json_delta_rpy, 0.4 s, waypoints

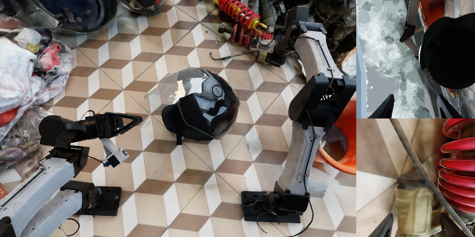R 580 -368 44, 35 -4 -93, 88 -32 35, 64. L 217 130 235, 22 -97 4, 32 3 -95, 60. Camera 57 0 731, 32 2 -95, 3 -100 -2

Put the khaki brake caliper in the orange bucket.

{"right": {"position": {"x": 2.5, "y": -1.0, "z": -18.8}, "rotation": {"roll": -0.1, "pitch": 0.7, "yaw": -0.5}, "grip": 0.68}, "left": {"position": {"x": -0.1, "y": -0.1, "z": 0.0}, "rotation": {"roll": 0.0, "pitch": 0.1, "yaw": -0.1}, "grip": 0.64}}
